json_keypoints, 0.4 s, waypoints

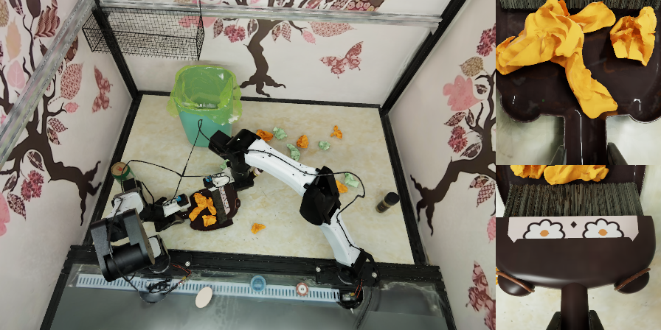R 243 61 124, -2 3 -100, 94 34 -1, 22. L 157 269 21, 21 -56 -80, -93 -37 2, 29. Camera -177 28 983, 51 1 -86, 5 -100 2
{"right": {"points": [245.7, 57.5, 243.9, 223.7, 53.9, 124.1, 262.7, 68.0, 123.8]}, "left": {"points": [132.3, 336.5, 117.7, 134.6, 260.3, 21.8, 180.3, 278.5, 21.0]}}

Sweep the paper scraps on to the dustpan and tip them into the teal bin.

{"right": {"points": [245.1, -46.1, 305.5, 233.1, -36.3, 186.1, 253.0, -35.5, 185.8]}, "left": {"points": [132.3, 336.3, 117.9, 148.2, 265.6, 21.7, 166.8, 273.0, 21.4]}}
